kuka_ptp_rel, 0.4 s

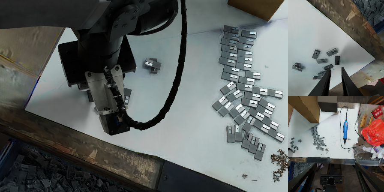R joints -12 77 98 -84 -5 -11, 274 -354 312, 46 -1 -89, -1 -100 1, 93. L joints -40 118 85 -59 0 105, 289 66 38, -1 1 -100, -57 82 1, 26. Camera 1 -1 699, 41 -2 -91, 29 -95 15

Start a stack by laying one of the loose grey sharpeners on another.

L: PTP_REL {A1 0.00, A2 0.05, A3 -0.05, A4 0.01, A5 -0.01, A6 -0.01}
L: GRIP(26.1)
